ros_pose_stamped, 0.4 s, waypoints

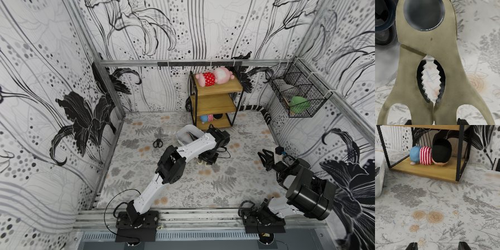R 293 -362 133, 87 47 -16, 48 -88 -2, 36. L 270 -38 85, 0 14 -99, -45 -88 -13, 32. Camera -128 62 893, 64 -1 -77, -1 -100 -1
right_pose: {position: {x: 0.2930, y: -0.3617, z: 0.1325}, orientation: {x: -0.740, y: -0.182, z: -0.626, w: 0.166}}
right_gripper: {position: 0.0356}
left_pose: {position: {x: 0.2698, y: -0.0383, z: 0.0851}, orientation: {x: -0.970, y: 0.231, z: 0.015, w: 0.070}}
left_gripper: {position: 0.0320}

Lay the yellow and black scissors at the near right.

right_pose: {position: {x: 0.2929, y: -0.3616, z: 0.1324}, orientation: {x: -0.740, y: -0.181, z: -0.625, w: 0.167}}
right_gripper: {position: 0.0357}
left_pose: {position: {x: 0.2186, y: -0.1153, z: 0.0707}, orientation: {x: -0.906, y: 0.422, z: -0.008, w: 0.023}}
left_gripper: {position: 0.0000}
